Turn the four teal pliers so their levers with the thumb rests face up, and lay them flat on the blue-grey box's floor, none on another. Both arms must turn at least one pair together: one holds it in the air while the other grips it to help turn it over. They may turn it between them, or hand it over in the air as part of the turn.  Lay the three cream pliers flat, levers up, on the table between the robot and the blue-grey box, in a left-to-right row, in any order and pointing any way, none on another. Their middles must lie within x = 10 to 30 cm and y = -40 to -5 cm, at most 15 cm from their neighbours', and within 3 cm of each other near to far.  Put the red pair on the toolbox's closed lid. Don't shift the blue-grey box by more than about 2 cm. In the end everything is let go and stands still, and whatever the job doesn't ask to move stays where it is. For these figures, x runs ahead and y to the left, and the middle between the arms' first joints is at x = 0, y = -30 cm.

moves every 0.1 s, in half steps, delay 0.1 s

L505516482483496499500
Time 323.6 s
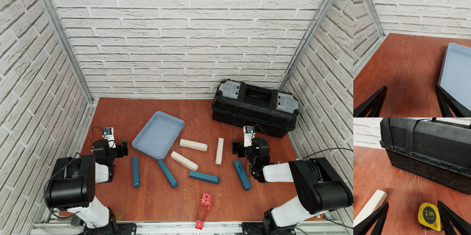C550 R585700377500546589599488506092 L430701377497543590600495506093

L507532463468492497500
L518536434448490497500
L527534412435488495500
L535524397428486496460
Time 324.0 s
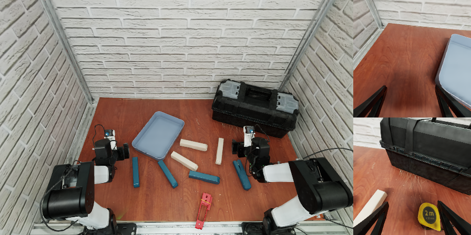C550 R585700377500546589599488506092 L432704371496556583600495508093

L537524384424484497460
L542522371418484497479
L543516362414482498500
L550514363409482499500
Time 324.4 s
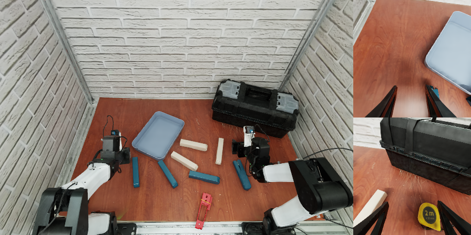C550 R585700377500546589599488506092 L441702359496578563599496512053

L555512365407480499500
L556512393421484497500
L557508417437488493500
L536506450463490496500
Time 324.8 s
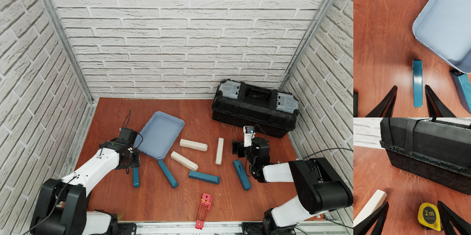C550 R585700377500546589599488506092 L452702346496595530599499515053

L521504481485494498500
L505504490493494501500
L500502494
L500500494
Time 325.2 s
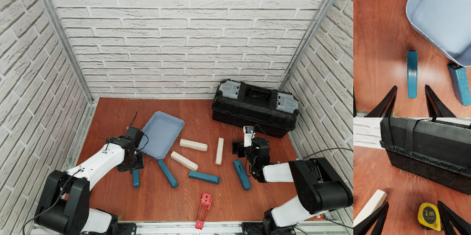C550 R585700377500546589599488506092 L456702343497598522598499517053

L500500494
L499500496
L499500496
L499500496
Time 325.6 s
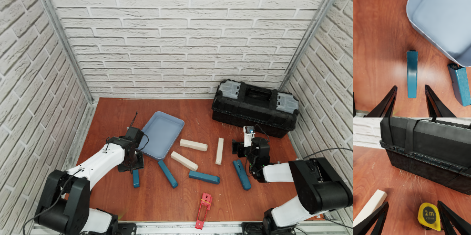C550 R585700377500546589599488506092 L456703343497598521598499518053

hold
hold
hold
hold
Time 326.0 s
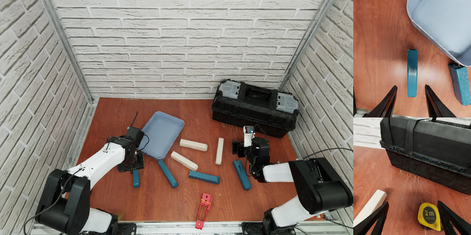C550 R585700377500546589599488506092 L456702343497598520598500519053

hold
R482502489488494514500 L498530515504502499500
R465506480479488528500 L499560531509502497500
R442496464466482548500 L499576531507502499500
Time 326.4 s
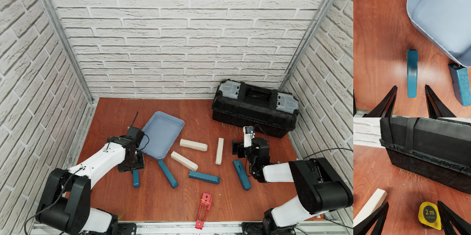C550 R584701376499548588599490507092 L456704343497598520598499519053

R427480456462478565500 L496578523504504499500
R415466453460476575464 L495554518506502497500
R410464450460474578464 L494540514506502497500
R406460448459472579480 L495528507
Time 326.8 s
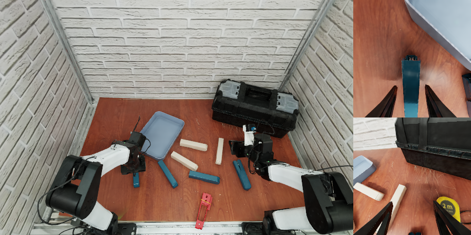C550 R575697372476556579597519517067 L456715345496598519598500518053

R406450451462470579500 L494522500500502500500
R408442457463470581500 L494514497
R408436460466470581500 L493510495
R404434464469468581500 L493508495500502500460
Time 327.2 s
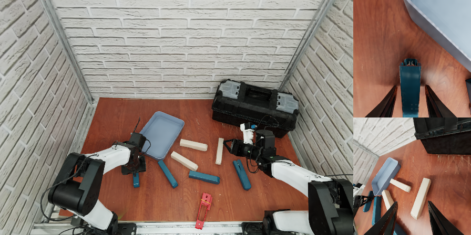C550 R562691366446553565580555521057 L456717346496598520598500518053

R402432468470466580500 L493508495500502500460
R405436462470466580500 L493508495500502500466
R407436453472466578500 L493506495500502500477
R413422453477468576500 L493470490500502500477
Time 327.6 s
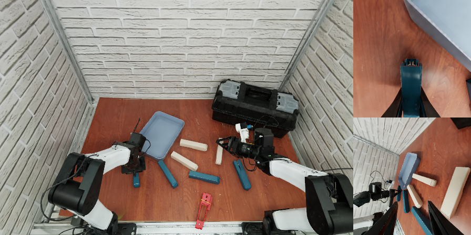C550 R550685362422538549551584517057 L456717346497598520598500518025

R420416455480470573500 L493432487500500500477
R429418465483474564500 L529400490505498476490
R439424469488476558500 L566378504510494452490
R450444475487480545500 L606376535523494424490
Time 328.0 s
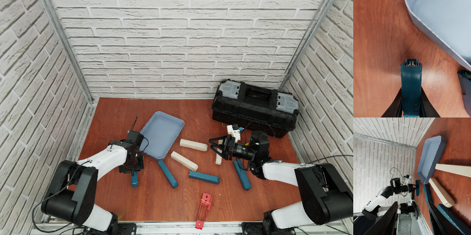C550 R538677356408515536519598509057 L456709345500597522598496518025

R457462480487486536500 L631382559529494408490
R463470493491492525500 L637406553526494402490
R467478503494496517500 L638418549525496400490
R480484505497498508500 L641402549529498399490
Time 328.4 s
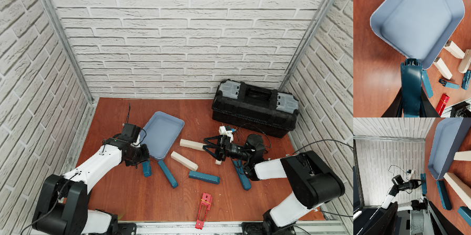C550 R531674354404502529503600502057 L471696352534587534589458518025

R488488505 L645382554535500397490
R494488503503500503500 L643374563536498398490
R496490501 L636376565535498399490
R494492500 L620378555533500404490
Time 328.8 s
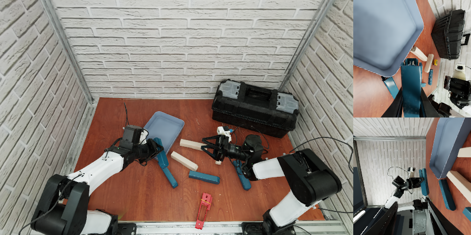C550 R530673354404501528501600499057 L488689358564561546562423515025

R494494500503498500500 L606374544535500408490
R496494498 L596368536536498412490
R496494498 L588364533539496415490
R496494498 L580378530534498425490
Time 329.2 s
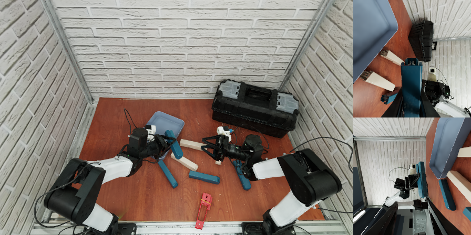C550 R530673354404501528501600499057 L502682365579530554530405509025

R496494498 L571390527528500433490
R496494498 L555426512517504454490
R496496498 L542454502510506469490
R496496498 L528456498508506479490
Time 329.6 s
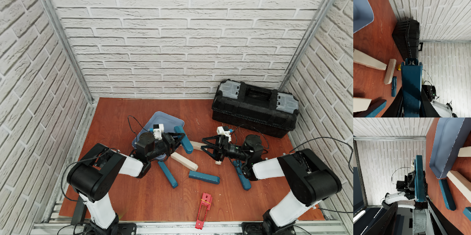C550 R530673354404501527501600499057 L512678368583510555508400506025

R499496499 L521456499509504483490
R500496500 L518454499509504486490
R500496500 L518456499510504488490
R500496500 L517458498510506488490
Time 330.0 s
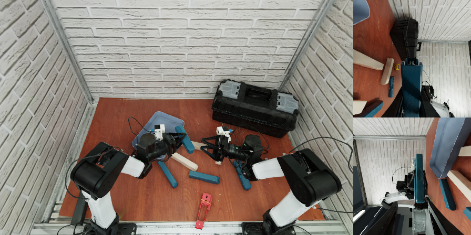C550 R529673353404501527501600500057 L513678368583507555504400506025

R500496500 L517460498512506489490
R500496500 L516464499510504490490
R500496500 L510476499506504495490
R500496500 L504490499
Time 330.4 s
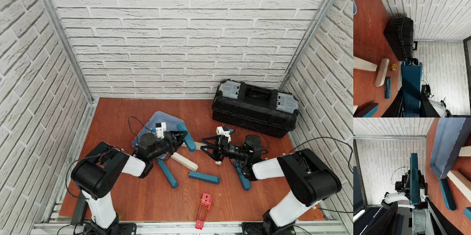C550 R529673353404501527501600500057 L514674368584501555500400502025

hold
hold
hold
hold
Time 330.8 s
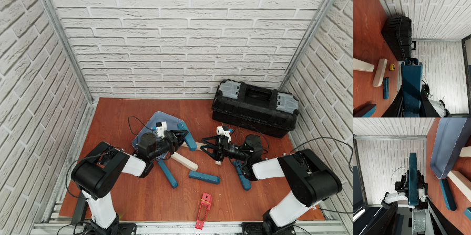C550 R529673353404500527501600501057 L515673368584500554499400501025

hold
R475504520497502500500
R450508541496506498500
R435512544494506500500
R435530541489506497500
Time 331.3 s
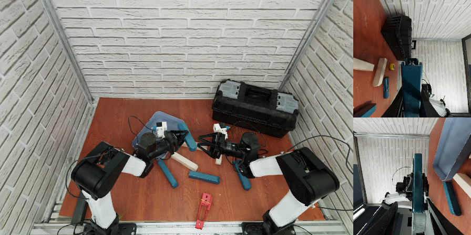C550 R524670356403499526500600504057 L515673368584500554499400501025

R451534526489506497500
R461528520492504497500
R477522513493504498500
R488520511493502498500
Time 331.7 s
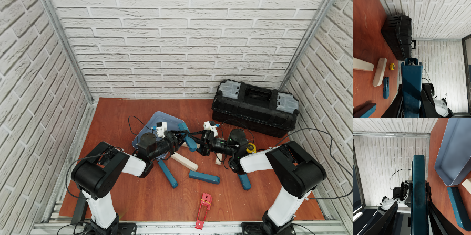C550 R515671358403499525500600503057 L515673368585500553499400501025

R497522508493502498500
R498524507492502497500
R500524506492502497460
R500524506492502497460
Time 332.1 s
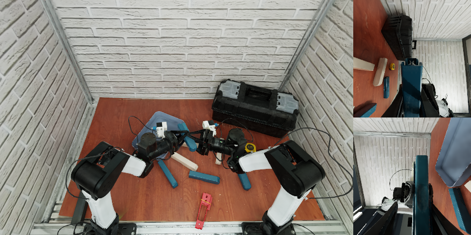C550 R514671359403499525500600502048 L515673368585500553499400501025

R500518506496502498462 L500504500
R498510504500502500476 L499512499
R500508503500500500476 L499512499
R499508501500500500476 L499510499
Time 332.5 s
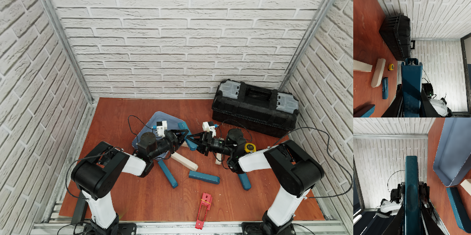C550 R514673359403501526501600500024 L515672368585499553499400501025

R499506501 L499508499499498501529
R500504500 L499506499499498501529
L499504499500498500524
hold
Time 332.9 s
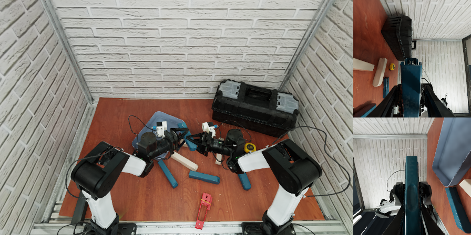C550 R514674360403501526501600499024 L515673368584501554500400502052

hold
L500496500
R520498498500496500490 L484492482504502499500
R538498497500492500490 L465490465504506499500
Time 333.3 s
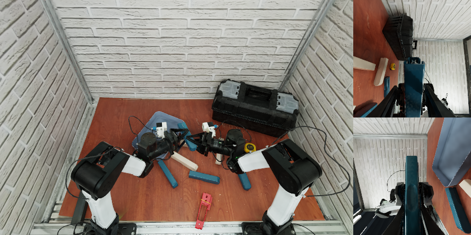C550 R514674360403501526501600500024 L515674367584502554500400503052

R532520505512488481490 L435532451491508525500
R524542514524484461490 L413562447481510550500
R484560509532478446490 L409544461486508562500
R459568503535474438490 L416526469491510563500
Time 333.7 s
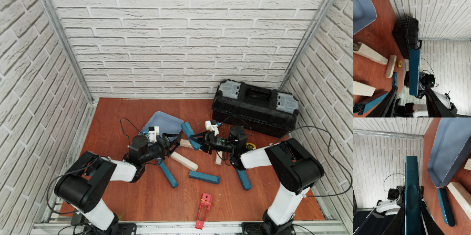C550 R518678363403509524511599507024 L504676362583513554512401506052

R449574495539472434490 L416530463490512566500
R451584494540472428490 L414532457490512566500
R455586501544472424490 L399542449487510575500
R457588507545472422490 L387546446487508580500
